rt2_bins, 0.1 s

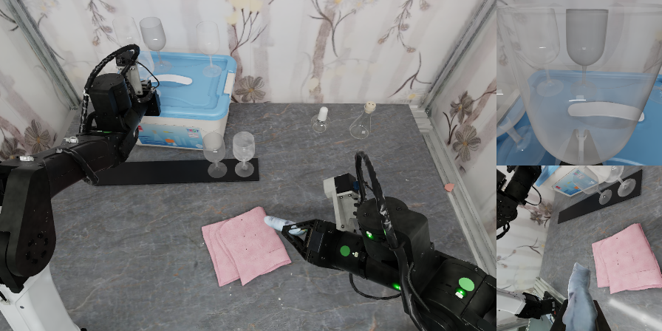R 207 -72 214, 49 70 -51, 15 -65 -74, 21. L 589 262 216, 98 -4 -21, -4 -100 0, 6. Camera -6 -2 712, 58 2 -81, 2 -100 -1

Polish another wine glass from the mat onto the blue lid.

0 128 128 128 128 128 128 255 128 128 125 128 128 128 255
